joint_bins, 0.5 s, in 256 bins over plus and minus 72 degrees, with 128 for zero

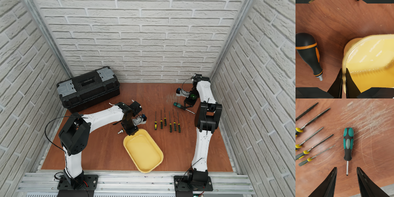R joints -7 136 126 -78 -10 -67, 474 -340 76, 5 16 -99, 86 -51 -4, 45. L joints -42 112 83 -58 9 12, 260 32 58, -8 -15 -99, -81 -57 15, 6. Camera -112 -55 888, 62 -1 -79, 1 -100 1

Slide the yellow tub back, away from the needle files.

130 130 113 146 128 131 126 124 130 130 127 128 132 0
